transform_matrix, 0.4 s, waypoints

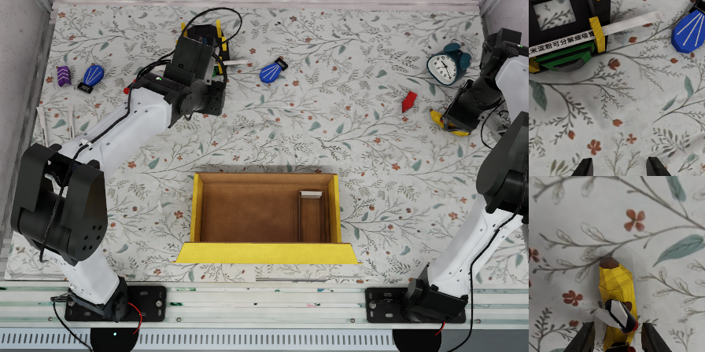R 407 -430 32, 3 -1 -100, -82 57 -3, 38. L 437 124 89, 50 -18 -85, -23 -97 7, 36. Camera -6 11 867, 31 -1 -95, 1 -100 1
right matrix: -0.566 -0.824 0.026 0.407 -0.824 0.566 -0.007 -0.430 -0.009 -0.026 -1.000 0.032; gripper: 0.038
left matrix: 0.835 -0.234 0.499 0.437 -0.164 -0.970 -0.182 0.124 0.526 0.070 -0.847 0.089; gripper: 0.036

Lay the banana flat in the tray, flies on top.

right matrix: -0.567 -0.824 0.001 0.405 -0.824 0.567 0.004 -0.429 -0.004 0.001 -1.000 0.019; gripper: 0.037
left matrix: 0.834 -0.234 0.499 0.437 -0.163 -0.970 -0.182 0.124 0.526 0.070 -0.847 0.090
